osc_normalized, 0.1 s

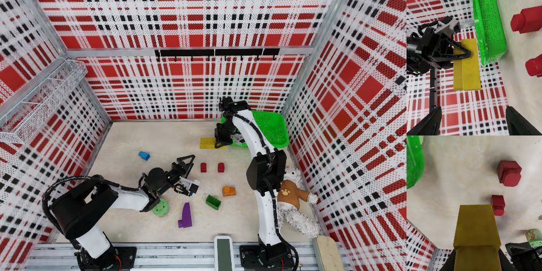R 434 -133 161, 5 33 -94, -100 -1 -6, 30. L 339 -12 150, 70 -71 -5, 9 16 -98, 73. Camera -52 -69 805, 64 0 -77, -1 -100 -1

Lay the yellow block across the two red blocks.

[-0.004, 0.002, -0.051, -0.015, 0.009, -0.004, 1.00, 0.000, 0.000, 0.000, 0.000, 0.000, 0.000, -0.57]
